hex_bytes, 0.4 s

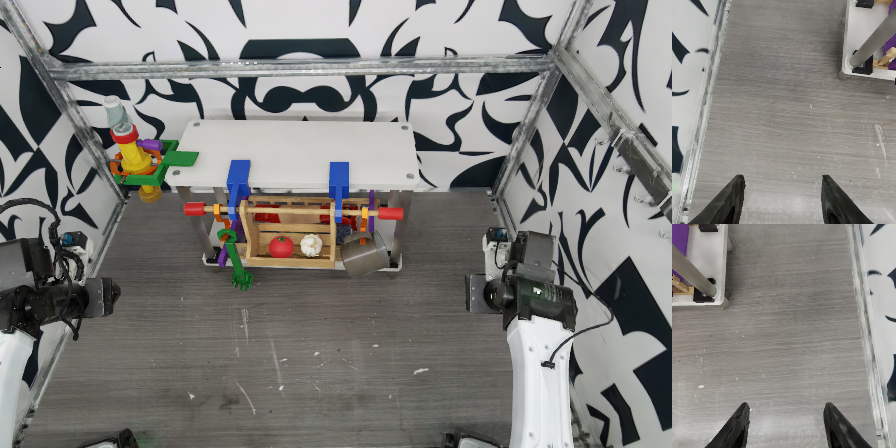R 276 666 382, 4 83 56, 100 -1 -5, 54. L -448 659 374, -6 81 59, 99 0 10, 55. Camera 889, 0 77 63, 100 1 0

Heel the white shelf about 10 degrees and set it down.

done
